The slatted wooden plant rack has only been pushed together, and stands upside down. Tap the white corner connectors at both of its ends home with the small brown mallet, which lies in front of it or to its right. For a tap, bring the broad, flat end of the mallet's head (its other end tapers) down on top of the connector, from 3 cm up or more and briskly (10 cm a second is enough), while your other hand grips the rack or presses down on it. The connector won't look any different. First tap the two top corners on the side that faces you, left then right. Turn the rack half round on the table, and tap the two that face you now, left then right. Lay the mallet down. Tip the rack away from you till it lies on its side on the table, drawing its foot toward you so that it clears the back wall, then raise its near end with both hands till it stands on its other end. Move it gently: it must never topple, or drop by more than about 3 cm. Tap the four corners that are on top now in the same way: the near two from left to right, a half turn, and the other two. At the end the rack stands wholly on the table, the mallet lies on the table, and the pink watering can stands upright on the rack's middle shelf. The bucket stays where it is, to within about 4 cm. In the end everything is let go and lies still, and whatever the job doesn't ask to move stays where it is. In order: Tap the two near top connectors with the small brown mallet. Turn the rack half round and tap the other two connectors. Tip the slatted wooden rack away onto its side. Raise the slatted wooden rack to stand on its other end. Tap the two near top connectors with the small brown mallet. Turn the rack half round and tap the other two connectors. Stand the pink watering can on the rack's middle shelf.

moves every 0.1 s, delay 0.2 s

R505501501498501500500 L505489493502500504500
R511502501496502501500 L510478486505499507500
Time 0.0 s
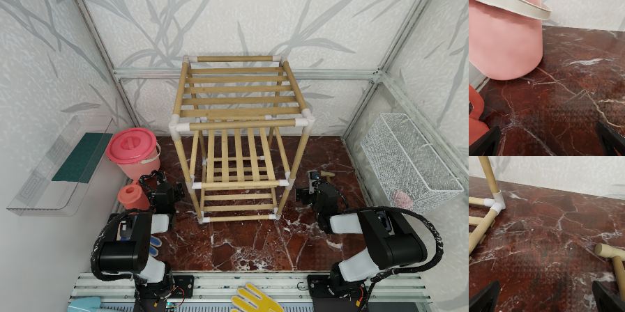C551 R581710379495543590599490511095 L424711377468546583594503534095

R517502502493503501481 L509459473510497512492
R523499504492505502481 L506445466515494516492
R524497504492504502471 L498441457516491519485
R523498502491504503480 L494445452515489520489
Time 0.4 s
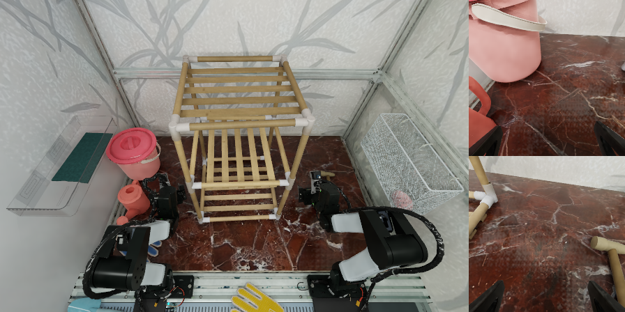C551 R585712379498548588599490508081 L428704372466538586594506534090

R523501499489503503477 L494448450513488520483
R522501498488503503487 L497450451511488520488
R522500498488502503492 L499449456511487518487
R522499497488502503500 L499448461510486517493
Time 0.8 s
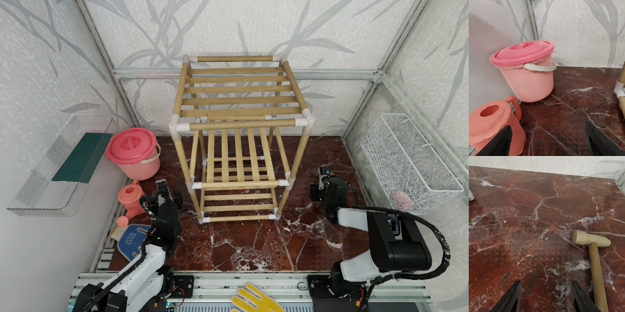C551 R594712380503555583600493501048 L431683358458512590591513540069

R521500495488502503500 L502446465508487512495
R521501494488502504500 L506442467507489508500
R519500493489502504500 L514438469504497503500
R518499494489501504500 L520437472501504500500
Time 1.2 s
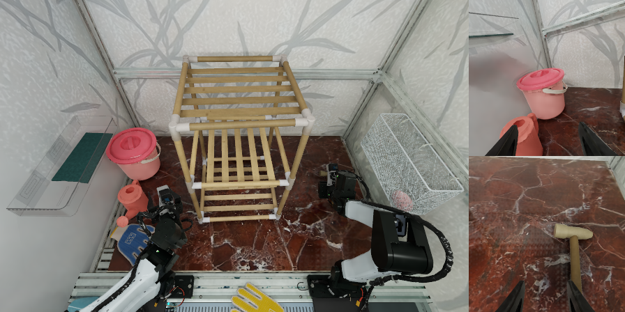C551 R603712380506565576600495496043 L435667347453493588586519547059

R514499494490501503500 L519447474498511500500
R512499494491500503500 L518463478494515505500
R510502493491500503500 L515476481492517510500
R510504493492500504500 L517481483492519513500
